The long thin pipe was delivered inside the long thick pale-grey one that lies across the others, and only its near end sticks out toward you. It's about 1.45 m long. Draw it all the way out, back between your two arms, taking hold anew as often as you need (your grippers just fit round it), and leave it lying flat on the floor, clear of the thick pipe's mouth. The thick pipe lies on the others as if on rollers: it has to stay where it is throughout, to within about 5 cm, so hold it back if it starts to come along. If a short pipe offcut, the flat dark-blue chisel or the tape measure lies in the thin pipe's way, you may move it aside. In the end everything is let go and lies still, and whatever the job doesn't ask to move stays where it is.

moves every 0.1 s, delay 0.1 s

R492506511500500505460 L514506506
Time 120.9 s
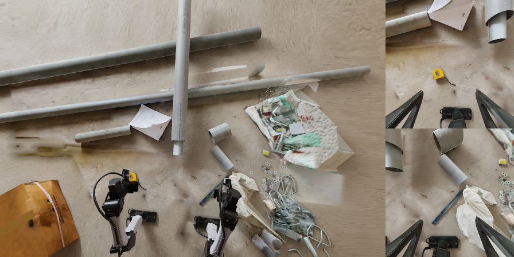C577 R552790224503588547600500494092 L405790235502588547600502493092

R483511522500499510460 L528513513501499501500
R470521540499498519460 L547521522501497502500
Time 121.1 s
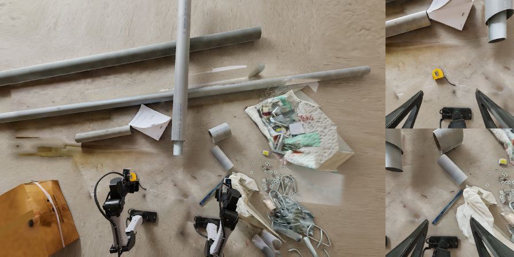C577 R552791226501588547600502494053 L410792237503588547599502490092

R457527552499498526460 L556527526501494502500
R450531557498498531460 L560531530501491503500
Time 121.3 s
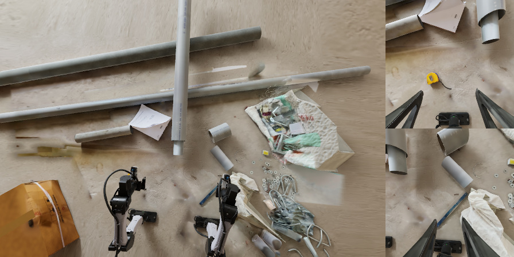C577 R547796235492588547599512496023 L421796241504588548599503486092

R446530556498498533478 L559534531500489503500
R444528555498498534500 L559534532501488503500
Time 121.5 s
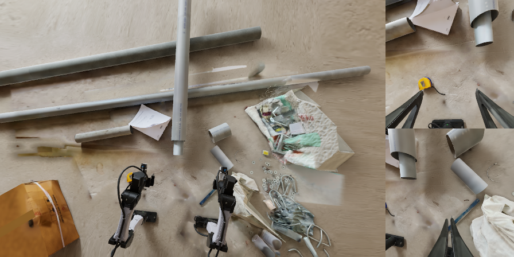C577 R540802245479586546597526497000 L433802246503588547599504487092

R443527554497498535500 L559532533502488503500
R443526553496498535500 L559531535503489503500
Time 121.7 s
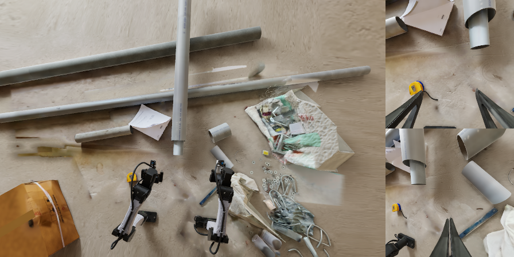C577 R532807255465582546592540498000 L444810251500589545599506489092

R443526553496498536500 L560525540506490502500
R443523553496497536500 L559523545508491501500
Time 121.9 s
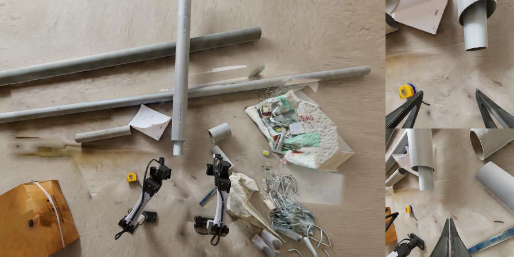C577 R527812262456578545586550498000 L453815255497590544599508490092

R443520552496497536500 L558524547508492501500
R443517553496496535500 L547523543507493501500
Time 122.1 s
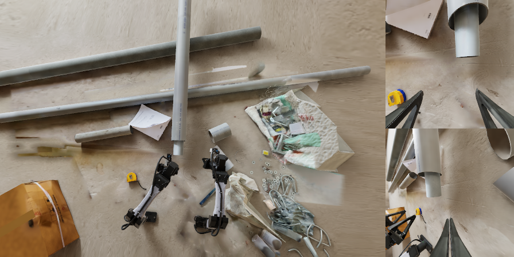C577 R517821274440568543575567498000 L465823263494589546599510493092

R443512554497496535500 L538520539506494501500
R451506545497496531500 L521506527506495500500
